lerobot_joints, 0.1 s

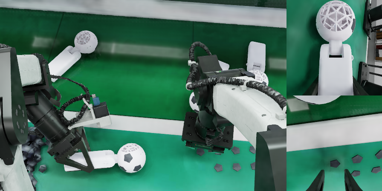R joints 14 97 58 -52 0 20, 268 -112 31, -1 -1 -100, -11 -99 1, 33. L joints 15 116 64 -81 31 87, 202 138 40, -43 -65 -62, -68 -22 70, 44. Camera -20 -5 709, 52 5 -85, 10 -100 0
{"right_j1.pos": 13.8, "right_j2.pos": 96.7, "right_j3.pos": 57.7, "right_j4.pos": -51.9, "right_j5.pos": 0.4, "right_j6.pos": 20.1, "right_grip.pos": 35, "left_j1.pos": 15.0, "left_j2.pos": 116.1, "left_j3.pos": 64.2, "left_j4.pos": -81.2, "left_j5.pos": 31.4, "left_j6.pos": 87.2, "left_grip.pos": 47}

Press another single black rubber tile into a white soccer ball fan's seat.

{"right_j1.pos": 13.8, "right_j2.pos": 96.9, "right_j3.pos": 57.4, "right_j4.pos": -51.6, "right_j5.pos": 0.4, "right_j6.pos": 20.0, "right_grip.pos": 36, "left_j1.pos": 15.0, "left_j2.pos": 116.1, "left_j3.pos": 64.2, "left_j4.pos": -81.2, "left_j5.pos": 31.4, "left_j6.pos": 87.2, "left_grip.pos": 0}
